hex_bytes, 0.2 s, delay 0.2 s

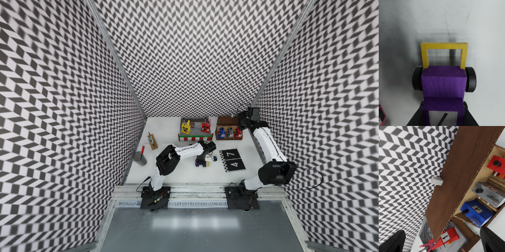R 373 609 556, 0 64 77, 40 70 -59, 81. L 84 843 318, 2 100 1, -8 1 -100, 38. Camera 896, -1 77 63, 100 1 0

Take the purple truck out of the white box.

72591E80585586863F5E58028027FF800800800652
